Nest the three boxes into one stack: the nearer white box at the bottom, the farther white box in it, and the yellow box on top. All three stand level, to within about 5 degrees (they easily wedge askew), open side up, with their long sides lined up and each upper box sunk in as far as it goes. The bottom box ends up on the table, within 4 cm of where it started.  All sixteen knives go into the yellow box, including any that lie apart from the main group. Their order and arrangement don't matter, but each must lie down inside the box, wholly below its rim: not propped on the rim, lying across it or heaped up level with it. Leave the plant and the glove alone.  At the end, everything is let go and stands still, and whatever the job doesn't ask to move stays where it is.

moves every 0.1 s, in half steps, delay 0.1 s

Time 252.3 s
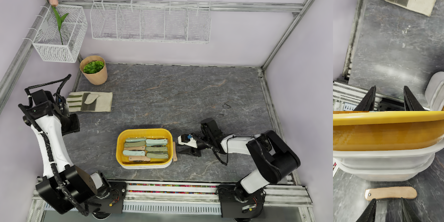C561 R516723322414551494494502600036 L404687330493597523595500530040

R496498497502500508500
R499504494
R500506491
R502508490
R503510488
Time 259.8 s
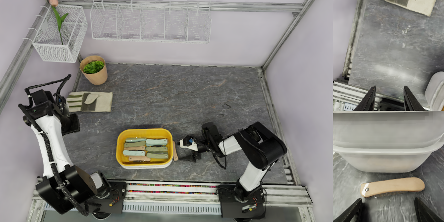C561 R520731320414552498499502600084 L404687330493597523595500530040

R493460494502572499509
R488460503502580504500
R484460512502580508500
R485458516502578513500
R487458519504562514500
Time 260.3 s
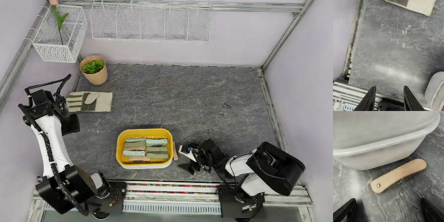C561 R521732314428562531539500592093 L404687330493597523595500530040

R488458521506548517500
R488460521506532517500
R484460518507518519500
R482460513507508519500
R479460508507502519500
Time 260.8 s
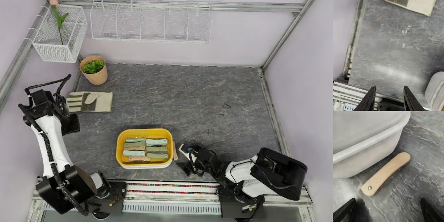C561 R523732316437562546558498582093 L404687330493597523595500530040

R476460505507500519500
R475460503509498518500
R475460503509498518500
R474460501509496518500
R473460499507494519500
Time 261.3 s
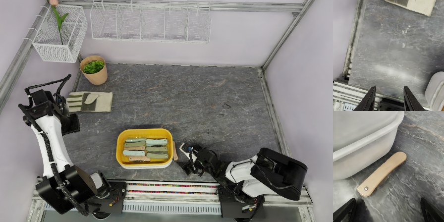C561 R523732317438562547559498581093 L404687330493597523595500530040

R471460500507494519500
R471460500507494519500
R471460500507494519500
R471460500507494519500
R500500500500500500500
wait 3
R496494500501498502500
R494490501502498504500
R488484503503498507500
R483478506502496510500
R475478508503496512500
R465478510504494514500
R458480513505494515500
R450482517506494517500
R454486515505494515500
R459490513505494511500
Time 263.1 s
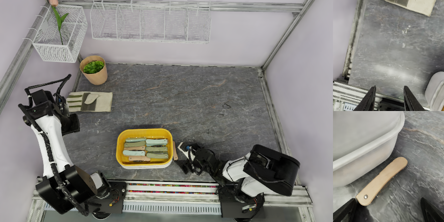C561 R520732319436559548560500580093 L404687330493597523595500530040

R467490509504494509500
R472492507503494507500
R480492505503494505500
R481494502503494505500
R482492500500494504500
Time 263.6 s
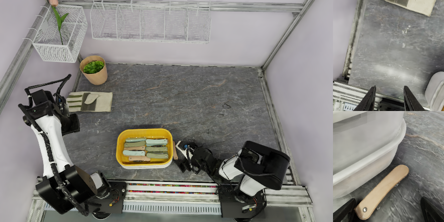C561 R518732320434557549559500580093 L404687330493597523595500530040

R482494500500494504500
R484494499500494504500
R484494499500494504500
R484494499500494504500
R484494499500494504500
R483494497500494504500
R483494497500494504500
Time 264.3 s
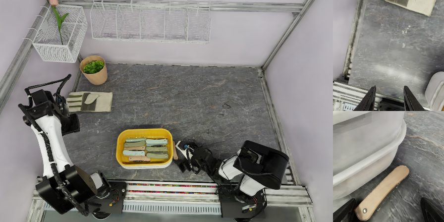C561 R517732320434557549559500581093 L404687330493597523595500530040

R486494498499494503500
R488494499
R490494498
R490494498
R490494498
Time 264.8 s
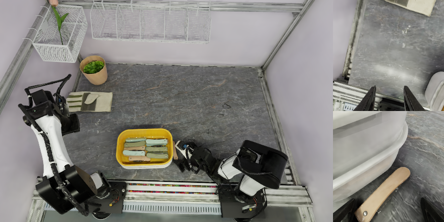C561 R517732320434557548559500581093 L404687330493597523595500530040

R490494498
R492494497
R490494498
R492494497
R492494497
R492494497
R492494497
R492494497
R492494497
R492494497
R495494498
R495494498
R496494500
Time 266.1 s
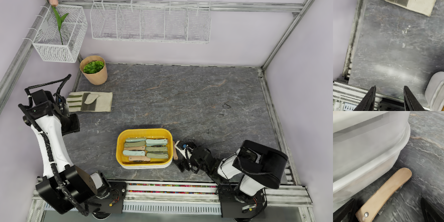C561 R516732320433557548558500581093 L404687330493597523595500530040

R496494500
R496494500
R497494499
R497494499
R497494499
R497494499
R497494499
R497494499
R502492508
R507490514
R517490527
R527490538
R530490544
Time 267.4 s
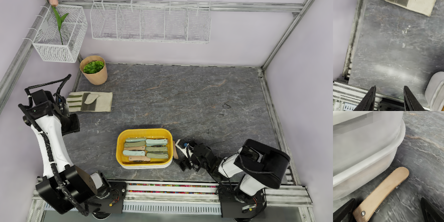C561 R519732323433558547558500582093 L404687330493597523595500530040

R529490542
R524490537
R523492534
R514492524
R506492517
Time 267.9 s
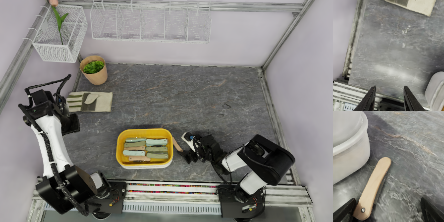C561 R525732331433558547558501581093 L404687330493597523595500530040

R501492511
R498492510
R497492508
R498492510
R498490510
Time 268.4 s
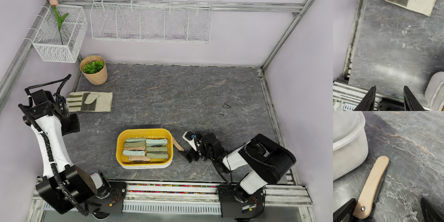C561 R526732331433558546556501583093 L404687330493597523595500530040

R498490510
R498490510503504505500
R498490510503504505500
R498490510503504505500
R498490510
R498490510
R497490508
R497492508
R496492506
R496492506
R496492506
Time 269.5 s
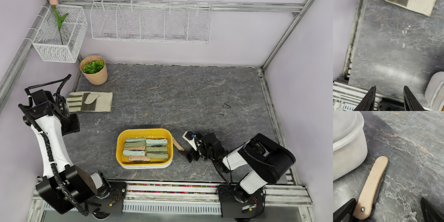C561 R526731331432558546557501582093 L404687330493597523595500530040

R498492505
R492490506502502499500
R485488505
R476488509497504493500
R470486512492506488500
R467490515490506483500
R475496516487508482500
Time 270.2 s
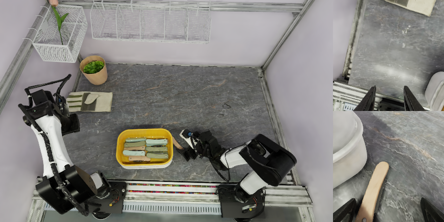C561 R521730334435561545557501582093 L404687330493597523595500530040

R483508515486508480500
R485512511487506482500
R490514507490504485500
R494516501492504488500
R498514496496504491500
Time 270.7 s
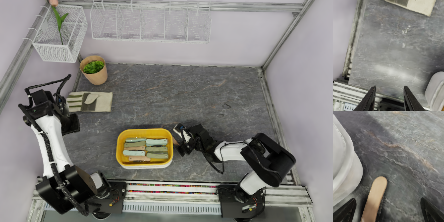C561 R518730337441569542560501580093 L404687330493597523595500530040

R496506497497502495500
R494500501
R493496503
R491494504
R491496504
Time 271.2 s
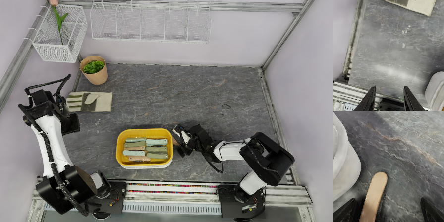C561 R518732336443571541560502580093 L404687330493597523595500530040

R493496503
R493496503
R492496502
R493494503
R493496503
R492496502
R493494503
R493496503502502499460
R493494503502502499460
R492496502502500499460
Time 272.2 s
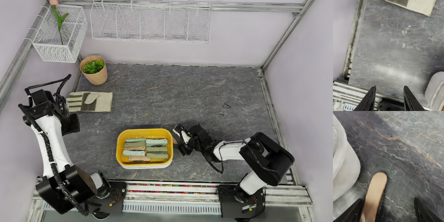C561 R518732336443571541560501580054 L404687330493597523595500530040

R492496502502500499460
R490494502503500501463
R490494502503500501482
R490494502503500501485
R491494504503500501485
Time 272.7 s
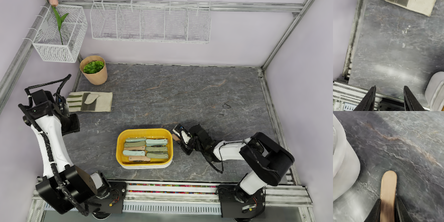C561 R518732336444572541560502580023 L404687330493597523595500530040

R491494504503500501485
R492494502
R492494502
R492494502
R492494502
R492494502
R493494503
R495494504
R498496505
R497498504
R497498504
R497498504
R497496504
R497496504
R499496503
R499496503
R499496503
R499496503
R498496501
R502484499
R507472497
R520434486
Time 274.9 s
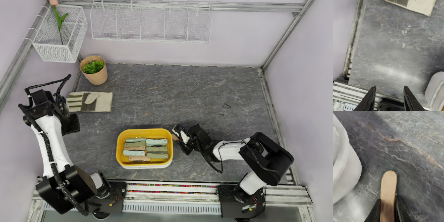C561 R518732336444572541560501580023 L404687330493597523595500530040

R530396479
R544362470
R555356463
R559364452493498490490
R561376442489496485490
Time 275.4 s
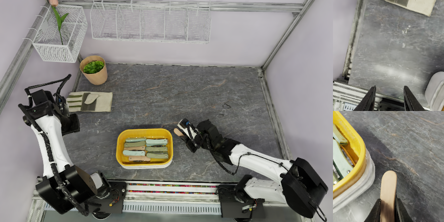C561 R522701333439564546560500580023 L404687330493597523595500530040

R506412437487480482490
R452444436487466482490
R395490442487454482490
R368518450490450483490
R353524461495448489490
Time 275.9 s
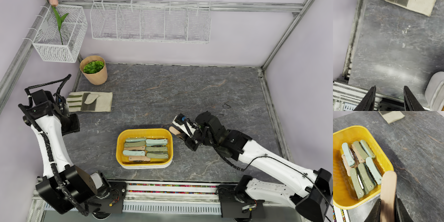C561 R509687324436571531544500590023 L404687330493597523595500530040

R346514469498446496490
R339502473502446504490
R334496473503444507490
R348512473503448507490
R365534473502450508490
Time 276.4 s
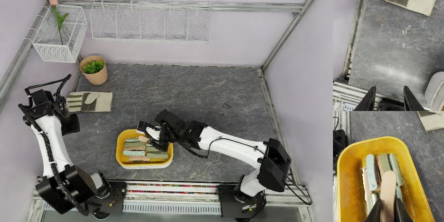C561 R476692320433574509514501599023 L404687330493597523595500530040

R414556477500462504490
R449568480500472504490
R475548485501482506490
R486530489502488508490
R492520488501490506490
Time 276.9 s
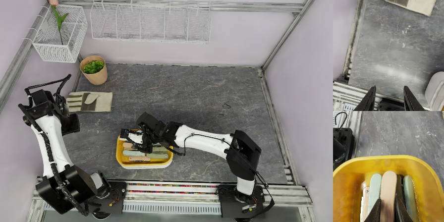C561 R465703319432574500501501600023 L404687330493597523595500530040

R497518488500492504490
R498516487499492503490
R500516487498492501490
R502516486497492499490
R502516486497492499490
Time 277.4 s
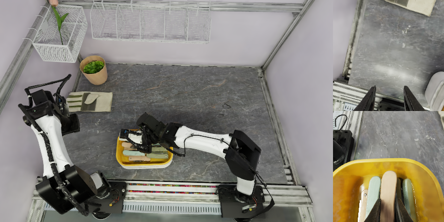C561 R464703319431572500500500600023 L404687330493597523595500530040

R502516486497492499490
R502516486497492499490
R502516486497492499490
R502516486497492499490
R503516488497494499490
R505514491
R503506496
hold
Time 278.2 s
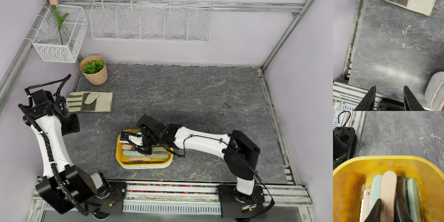C561 R465705317431573497497501600023 L404687330493597523595500530040

hold
hold
R501494502498506496514
R501488502496514495514
R504470503491534486511
R506452508487552477500
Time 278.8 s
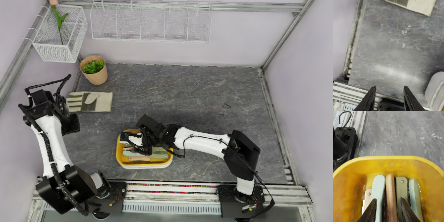C561 R465706316433574498500503600035 L404687330493597523595500530040

R519430517484572470500
R538422528481588465500
R590444546478594458500
R635468555476594454500
R675498565479580455500
